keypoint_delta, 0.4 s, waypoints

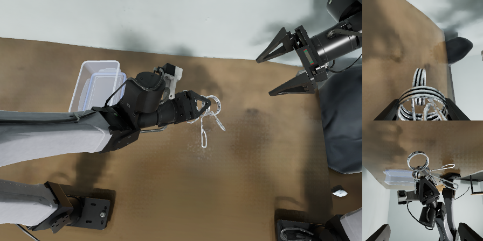R 174 355 256, -78 61 -12, 16 2 -99, 83. L 26 464 242, 79 48 38, 58 -79 -19, 56. Camera 565, -5 92 39, 100 5 0

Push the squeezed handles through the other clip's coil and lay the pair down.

R501503502499502502500500493 L498540501476525517521460508
